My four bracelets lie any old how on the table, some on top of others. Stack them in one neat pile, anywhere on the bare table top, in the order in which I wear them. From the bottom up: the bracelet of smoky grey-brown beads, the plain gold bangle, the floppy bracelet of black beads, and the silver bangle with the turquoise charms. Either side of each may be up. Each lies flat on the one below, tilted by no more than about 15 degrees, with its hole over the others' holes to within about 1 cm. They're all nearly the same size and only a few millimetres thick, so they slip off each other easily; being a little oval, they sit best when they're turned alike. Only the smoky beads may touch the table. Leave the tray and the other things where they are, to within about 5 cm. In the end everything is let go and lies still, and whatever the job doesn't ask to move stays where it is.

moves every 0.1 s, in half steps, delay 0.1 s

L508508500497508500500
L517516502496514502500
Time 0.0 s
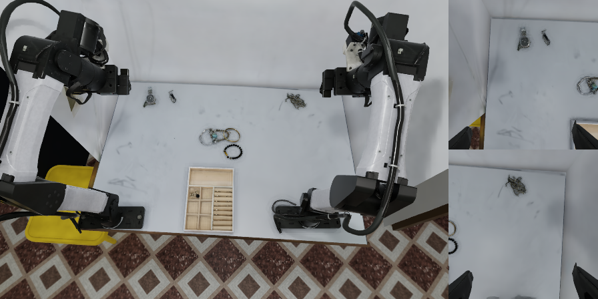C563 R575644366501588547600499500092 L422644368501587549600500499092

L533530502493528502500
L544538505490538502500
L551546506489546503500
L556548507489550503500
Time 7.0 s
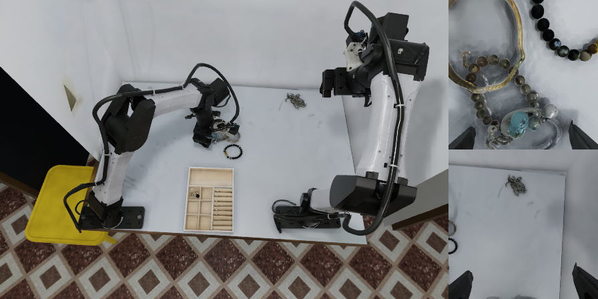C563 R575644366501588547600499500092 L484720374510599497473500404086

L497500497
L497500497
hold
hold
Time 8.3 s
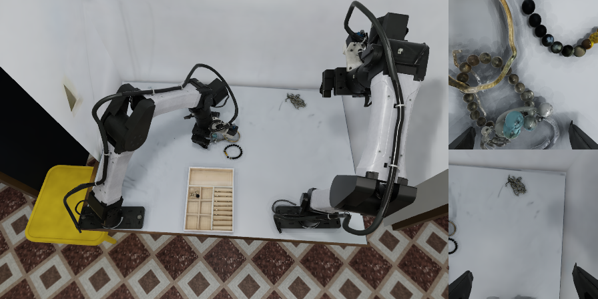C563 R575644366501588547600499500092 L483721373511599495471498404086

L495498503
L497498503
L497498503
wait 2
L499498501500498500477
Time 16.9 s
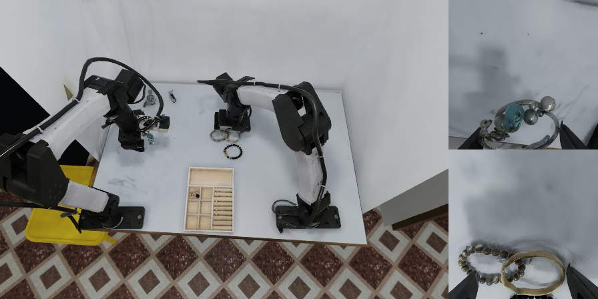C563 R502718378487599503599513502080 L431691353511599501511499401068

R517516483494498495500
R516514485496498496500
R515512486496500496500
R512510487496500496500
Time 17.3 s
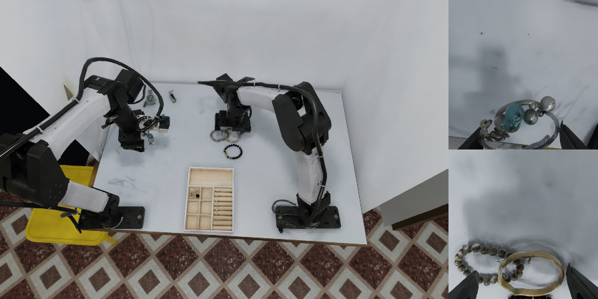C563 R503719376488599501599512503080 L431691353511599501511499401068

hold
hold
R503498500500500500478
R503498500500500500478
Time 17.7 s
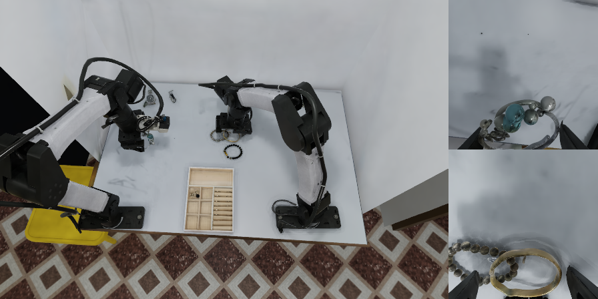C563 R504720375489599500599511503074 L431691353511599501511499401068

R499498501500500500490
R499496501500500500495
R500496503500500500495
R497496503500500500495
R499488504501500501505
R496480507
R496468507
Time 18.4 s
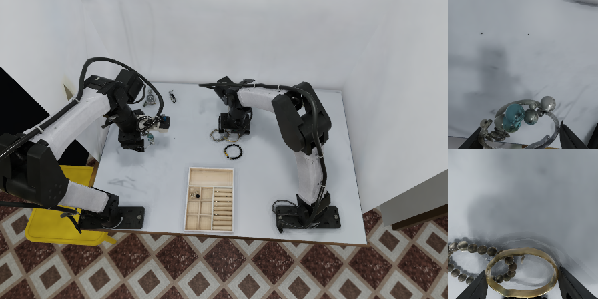C563 R504720375489599500599511503063 L431691353511599501511499401068

R494456510
R488446516507492504500
R486438519509482505500
R484440521512468505500
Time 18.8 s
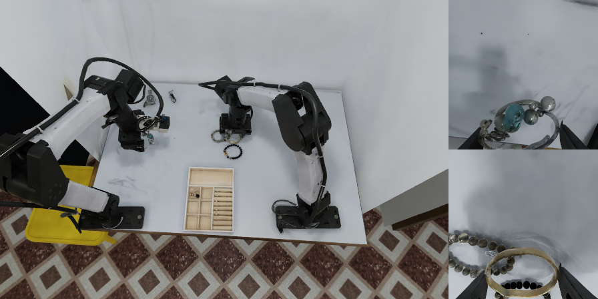C563 R506718373492600496600508504063 L431691353511599501511499401068

R483446522512456505500
R484450521512450505500
R483454519512446505500
R484460518511444502500
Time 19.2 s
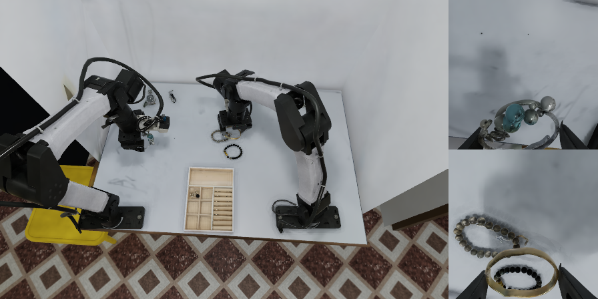C563 R505713374493600495597508523063 L431691353511599501511499401068

R485464516510444501500
R484468515510442501500
R484474512510442498500
R482480511508442497500
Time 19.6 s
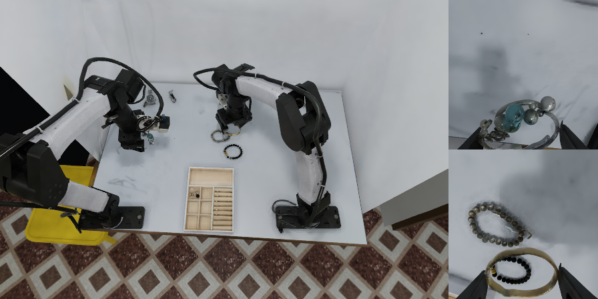C563 R504708375493600494588509548063 L431691353511599501511499401068

R482482511508442497500
R481484512510442498500
R481484512510440498500
R479486511510440498500
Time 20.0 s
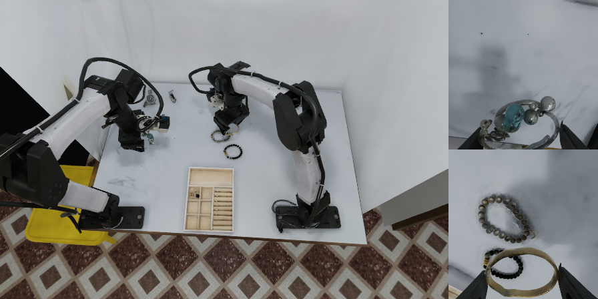C563 R503707375497600494571507570063 L431691353511599501511499401068

R478488513510442498500
R477488511510442498500
R477488511510442498500
R475488510511442499500
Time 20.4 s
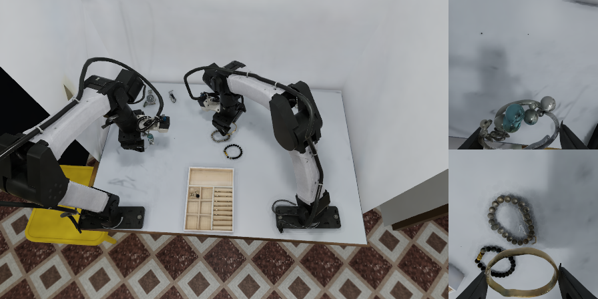C563 R501707375499600495549505587063 L431691353511599501511499401068

R476490508510442501500
R475490510510442501500
R475490510510442501500
R474490511510442501500
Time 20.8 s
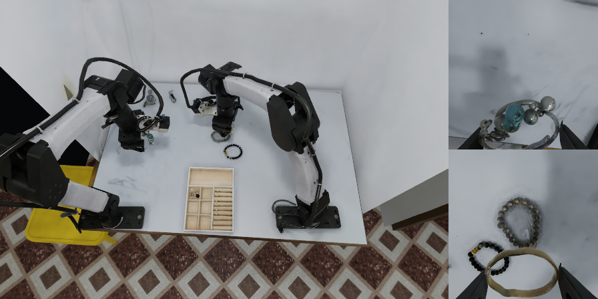C563 R499707375500600497527503596063 L431691353511599501511499401068

R475490510510442501500
R475492513511444502500
R475494513511444502500
R477498511510460501500
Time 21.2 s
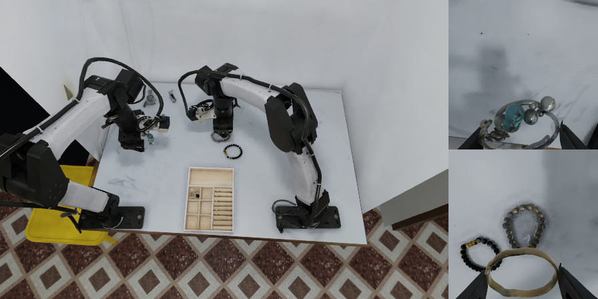C563 R497707375501600499497501600063 L431691353511599501511499401068

R479504508507476501500
R478508510507488501500
R479510508506492502500
R481512507504496501500
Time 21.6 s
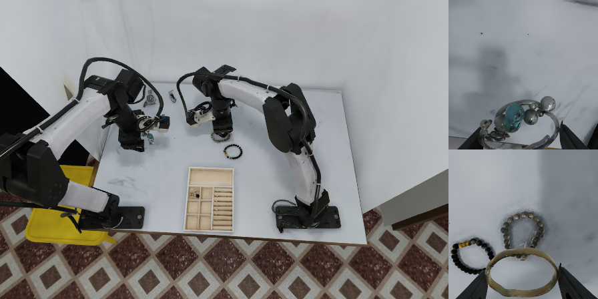C563 R495708375501600501485499599063 L431691353511599501511499401068

R483510504
R486506504
R488500505
R488498505
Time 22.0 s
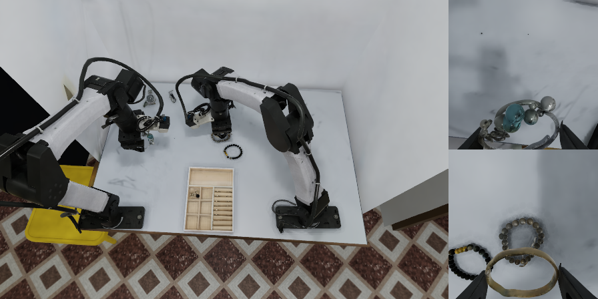C563 R495710375501600500484500599063 L431691353511599501511499401068

R488498505
R488498505
R490498505
R493498505
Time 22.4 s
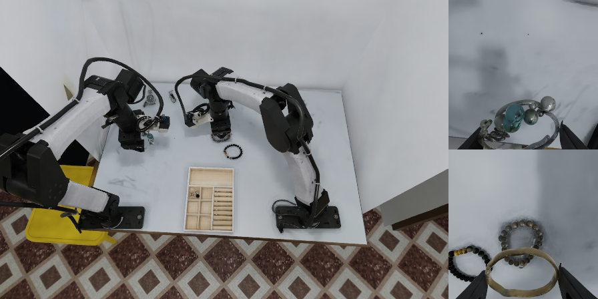C563 R494710375501600501483499599063 L431691353511599501511499401068

R495496506
R496494504
R496494504
R497496503
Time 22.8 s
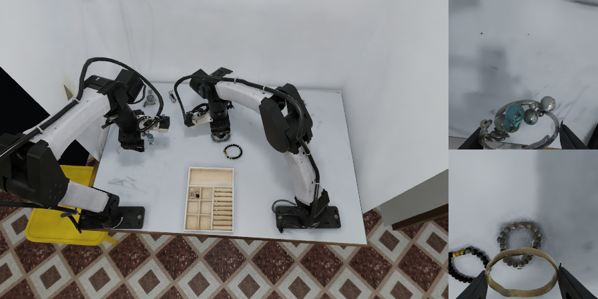C563 R493710376501600502483498598063 L431691353511599501511499401068

hold
hold
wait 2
R505514497
R510526495
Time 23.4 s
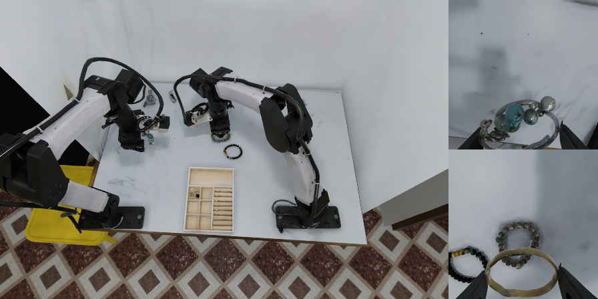C563 R493710376500600503483497598063 L431691353511599501511499401068

R515534489
R523538483494500495500
R520532486496500496500
R519530488
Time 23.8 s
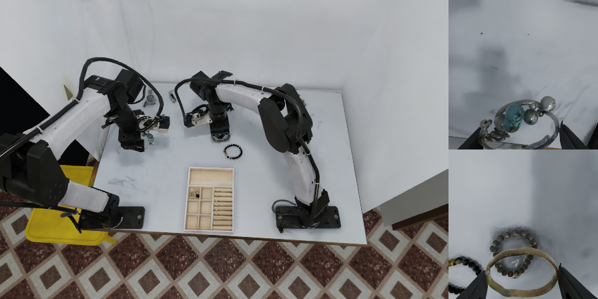C563 R492713377498600505483495598063 L431691353511599501511499401068

R520526486496500496500
R519526488496500496500
R519526488494500495500
R519528488494500495500
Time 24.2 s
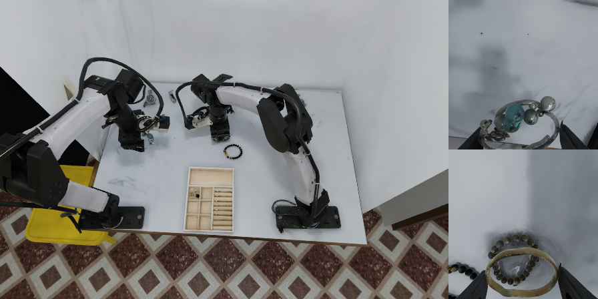C563 R492715377498600505483495598063 L431691353511599501511499401068

R519528488494500495500
R519526488494500495500
R519522488494500495500
R519520488494500495500
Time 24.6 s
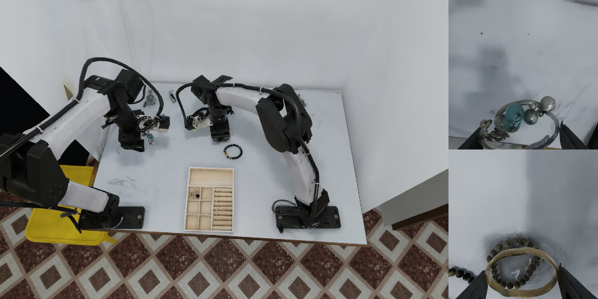C563 R492717377498600505483495598063 L431691353511599501511499401068

R519518488494500495500
R519518488494500495500
R515514489
R510508495
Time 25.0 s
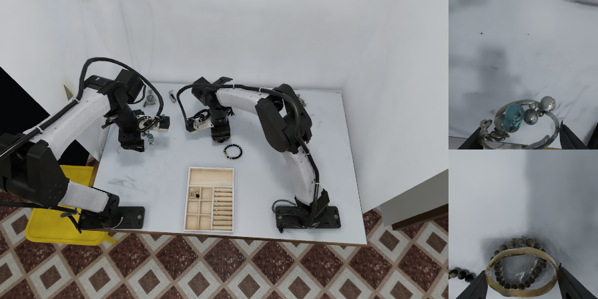C563 R494718375499600503483497598063 L431691353511599501511499401068

R504504498
hold
hold
R503500500
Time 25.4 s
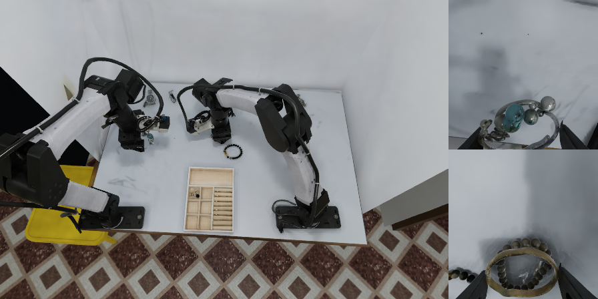C563 R494719375500600503482497598063 L431691353511599501511499401068

R507500501
R507500501
R507500501
R506500500
R506500500
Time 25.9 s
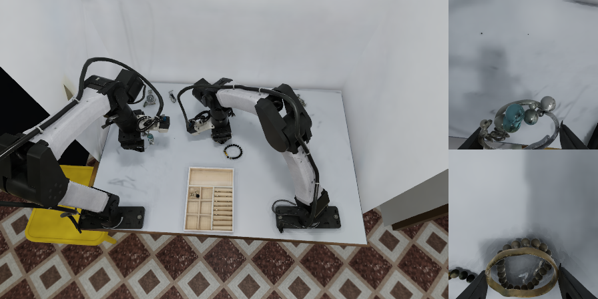C563 R494719375500600503482497598063 L431691353511599501511499401068

R506500500
R506500500
R506500500
R506498500
R506500500500502500523
R506500500500502500523
R500494503501500501513
R493490505
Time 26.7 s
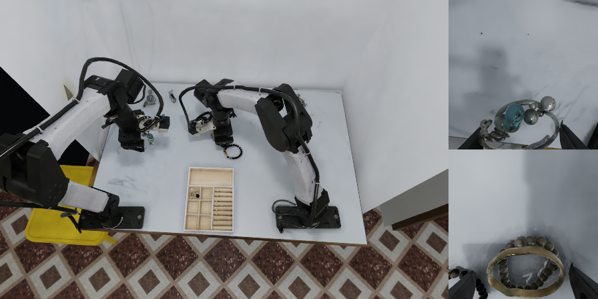C563 R496720374501600501482499598085 L431691353511599501511499401068

R493490505
R493490505
R493482505
R493474505
R492462506
R489450509
R491434508504502504500
R492422506506504505500
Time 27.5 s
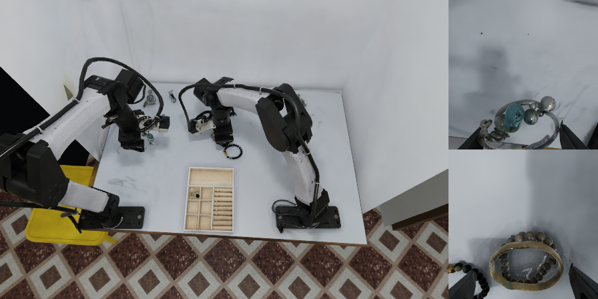C563 R496718374502600500482500598085 L431691353511599501511499401068

R492428506507518507500
R491438508510532506500
R492452503507544504500
R496458502504552504500
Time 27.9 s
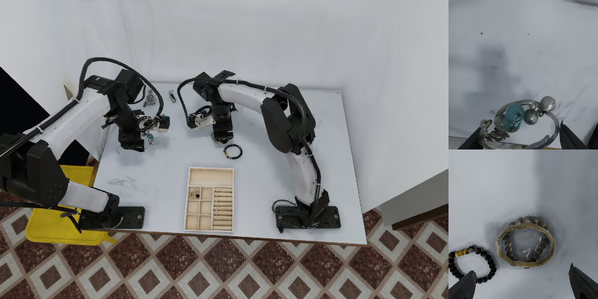C563 R496712374502600501489499599085 L431691353511599501511499401068

R496460502504558504500
R497460500506560505500
R499460499506560505500
R500460497506560505500
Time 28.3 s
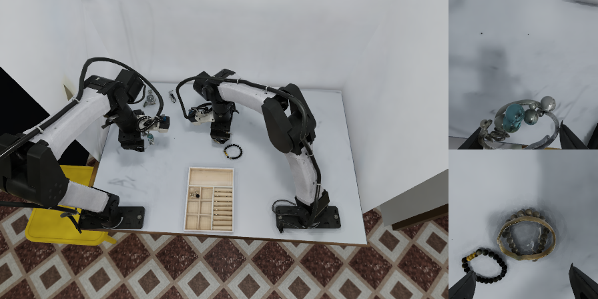C563 R497710373503600500515500599085 L431691353511599501511499401068

R504464493504562504492
R506470490504562504492
R512474487503562503500
R516480482501562501500
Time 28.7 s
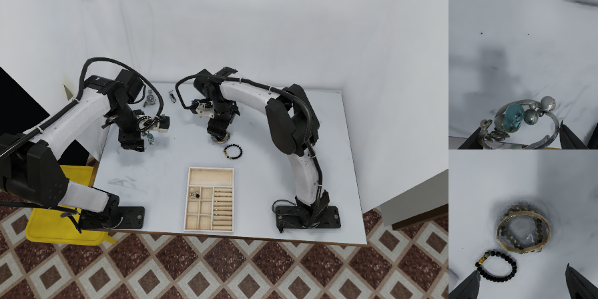C563 R497707373502600501541498591078 L431691353511599501511499401068

R517484481501562501490
R519484479500562500490
R519484482501562501495
R517484483501562501500
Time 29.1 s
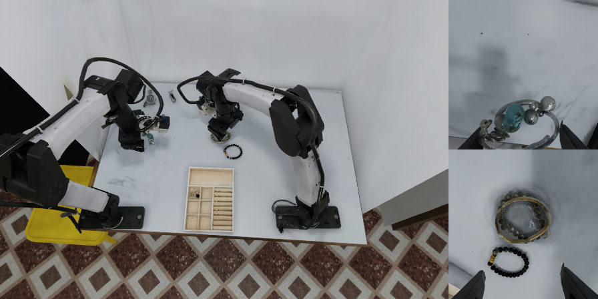C563 R500707370503600500565498576069 L431691353511599501511499401068

R515486484500562503489
R512486484500560503489
R513486485502562504495
R513486485502562504500
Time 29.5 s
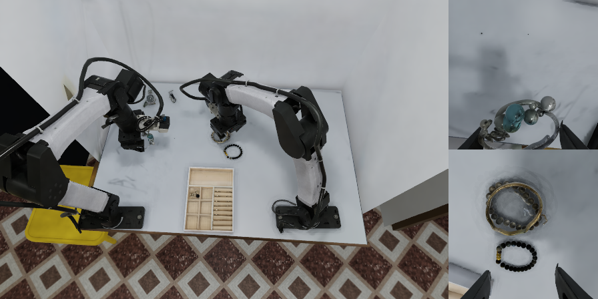C563 R502706367504600499583497556058 L431691353511599501511499401068

R512486487502562504490
R510486485502562504490
R510488485503562505495
R510488485503562505500
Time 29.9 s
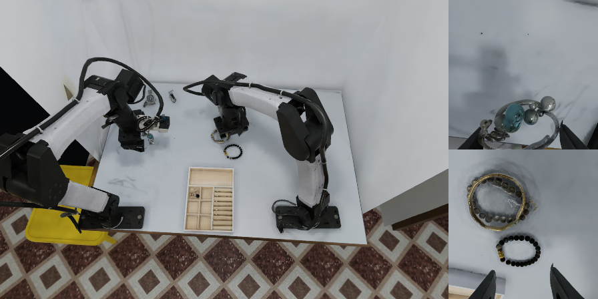C563 R504706365504600499595496531048 L431691353511599501511499401068

R510486485502564504489
R511488488502564504489
R511490488502564504495
R511490488502562504500
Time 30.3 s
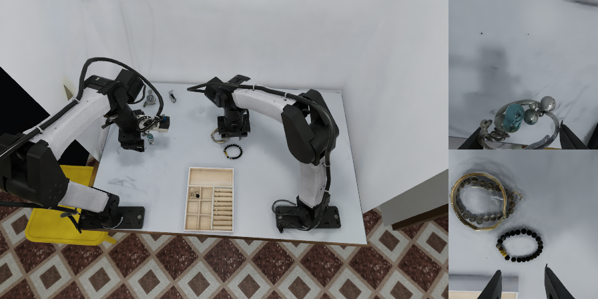C563 R506706363503600498600497504038 L431691353511599501511499401068

R509492487502562504486
R509492487502562504486
R510498485502560504493
R513502485502554504500
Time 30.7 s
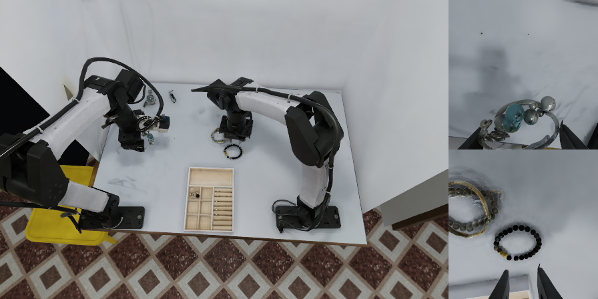C563 R508706361503600498598497480024 L431691353511599501511499401068

R511500488502540504500
R509500490502526504500
R507502493502516504500
R508504491501510501500
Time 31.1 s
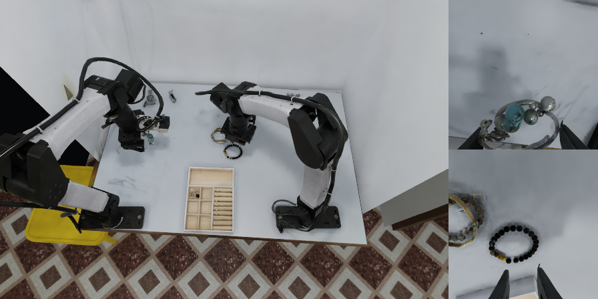C563 R509708359502600499592498460024 L431691353511599501511499401068

R508506491501508501500
R508506491501506501500
R507502493501506501500
R504496496501506501500
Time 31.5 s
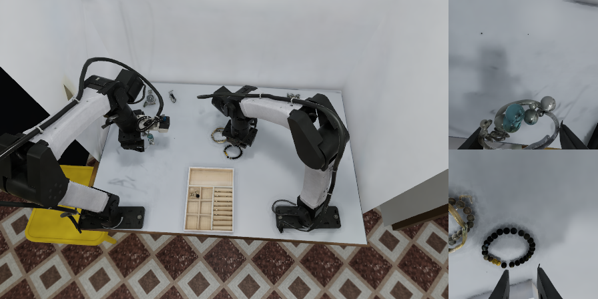C563 R510711358502600498591497459024 L431691353511599501511499401068

R501492499503506503500
R501490499503504503500
R501490499
R501492499
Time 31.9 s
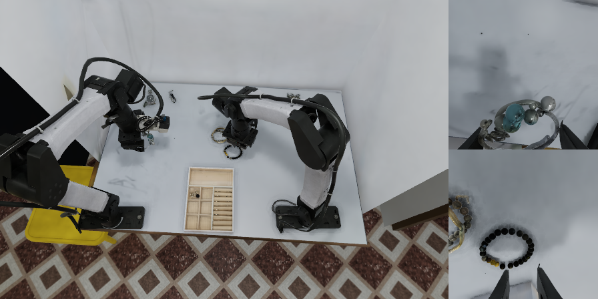C563 R511711358502600499591498458024 L431691353511599501511499401068

R501494499
hold
hold
hold
